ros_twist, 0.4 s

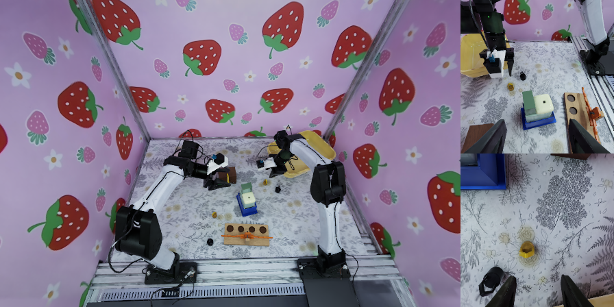R 427 -146 87, -2 34 -94, 98 20 5, 46. L 295 76 251, 0 -91 -42, -100 0 1, 65. Camera -128 76 911, 64 -2 -77, -3 -100 0

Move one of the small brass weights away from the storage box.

right_twist: {linear: {x: 0.001, y: -0.001, z: -0.002}, angular: {x: 0.01, y: 0.01, z: 0.00}}
right_gripper: {position: 0.046}
left_twist: {linear: {x: 0.000, y: 0.000, z: 0.000}, angular: {x: 0.00, y: 0.00, z: 0.00}}
left_gripper: {position: 0.065}
